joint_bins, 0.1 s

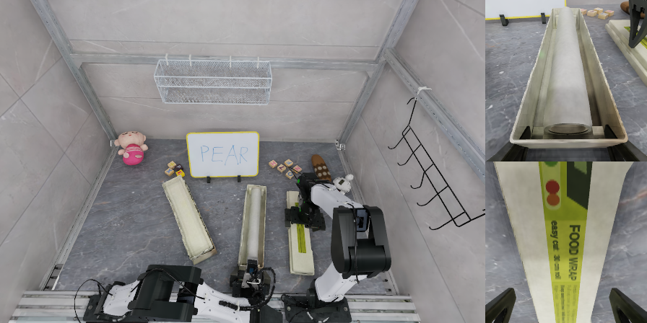R joints 3 94 56 -53 -1 7, 258 -289 40, -5 0 -100, -9 -100 0, 92. L joints -96 131 79 -41 -67 -93, 116 -100 27, 91 -8 -41, -9 -100 0, 80. Camera -119 -53 869, 64 -2 -77, 0 -100 2

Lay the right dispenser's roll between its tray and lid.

134 125 135 124 127 134 255 128 128 128 128 128 128 193
